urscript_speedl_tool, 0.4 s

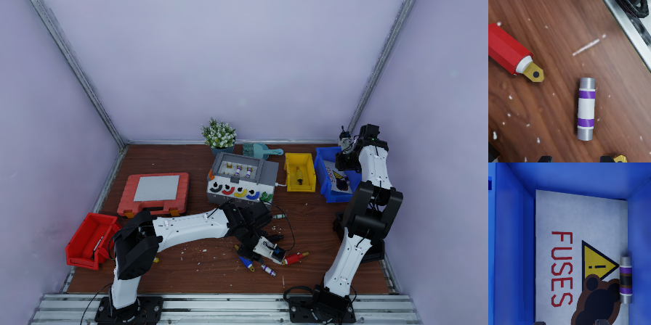R 389 737 598, -4 89 46, 100 1 6, 31. L 55 801 256, 43 87 -24, -53 3 -85, 30. Camera 877, -1 77 64, 100 1 0

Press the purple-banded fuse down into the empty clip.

speedl(in_tool([0.000, 0.000, 0.000, 0.00, 0.00, 0.00]), a=5) # right
rq_move(165) # right
speedl(in_tool([0.000, 0.000, 0.001, 0.00, 0.02, 0.01]), a=5) # left
rq_move(170) # left
